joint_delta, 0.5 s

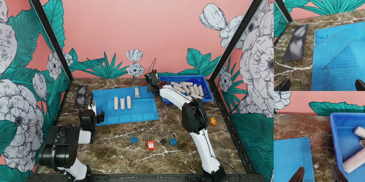R joints 29 140 121 -31 29 21, 574 -75 101, 71 -15 -68, -9 -99 12, 43. L joints -1 92 22 44 -10 7, 384 329 80, 89 17 -43, 9 -98 -19, 96. Camera -119 64 891, 64 -1 -77, -1 -100 1

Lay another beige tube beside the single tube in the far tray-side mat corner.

R446435469435530478501
